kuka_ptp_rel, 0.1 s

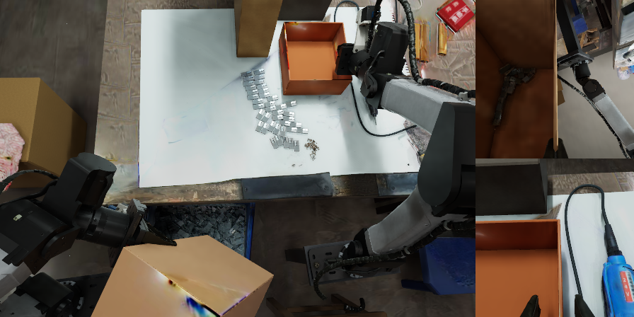R joints -10 108 59 12 -5 -2, 497 -380 78, 80 -5 -60, -8 -100 -3, 30. L joints -38 61 37 -42 56 -99, 80 74 146, -33 -79 -52, 81 -52 27, 2. Camera 61 -12 727, 27 -9 -96, -12 -99 6

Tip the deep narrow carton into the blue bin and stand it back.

R: PTP_REL {A1 0.11, A2 -2.09, A3 0.59, A4 -2.73, A5 0.23, A6 -0.06}
R: GRIP(30.0)
L: PTP_REL {A1 1.57, A2 0.56, A3 -2.21, A4 1.98, A5 2.08, A6 -0.08}
L: GRIP(0.0)
